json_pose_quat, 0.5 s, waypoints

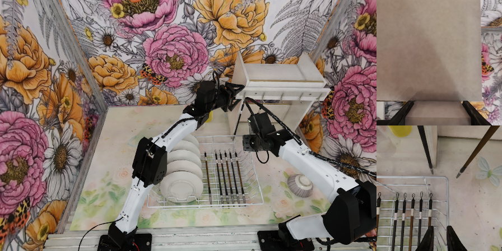R 342 -207 176, 55 1 -83, 2 -100 0, 17. L 492 -166 333, 43 -90 -1, 1 -1 100, 59. Camera -137 63 868, 65 -1 -76, -2 -100 -1
{"right": {"position": [0.342, -0.207, 0.176], "rotation": [0.005, -0.957, -0.009, -0.289], "gripper": 0.017}, "left": {"position": [0.492, -0.166, 0.333], "rotation": [0.685, 0.693, 0.162, 0.153], "gripper": 0.059}}

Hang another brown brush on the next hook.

{"right": {"position": [0.317, -0.144, 0.124], "rotation": [-0.002, -0.994, 0.002, -0.106]}, "left": {"rotation": [0.686, 0.693, 0.162, 0.153], "gripper": 0.047}}
